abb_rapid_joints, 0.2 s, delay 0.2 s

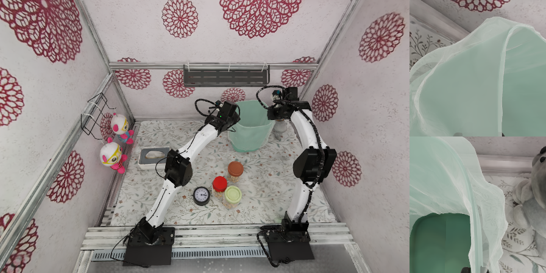R joints -3 120 123 -55 -9 -3, 541 -302 252, 63 11 -77, 9 -99 -7, 6. L joints -39 139 142 -36 -6 -61, 526 -99 244, 71 -45 -54, 10 -70 70, 23. Camera -137 76 901, 63 -2 -78, -2 -100 1
T_ROB_R: MoveAbsJ [-3.3,119.5,122.6,-54.7,-9.0,-2.9], vmax, fine, tool0;
T_ROB_R: g_MoveTo 6.4;
T_ROB_L: MoveAbsJ [-38.6,139.3,141.7,-36.0,-5.8,-61.4], vmax, fine, tool0;
T_ROB_L: g_MoveTo 22.5;

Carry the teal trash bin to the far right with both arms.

T_ROB_R: MoveAbsJ [-3.0,120.1,122.6,-54.0,-8.5,-0.4], vmax, fine, tool0;
T_ROB_R: g_MoveTo 2.8;
T_ROB_L: MoveAbsJ [-39.0,139.8,139.6,-31.2,-9.8,-60.8], vmax, fine, tool0;
T_ROB_L: g_MoveTo 22.4;
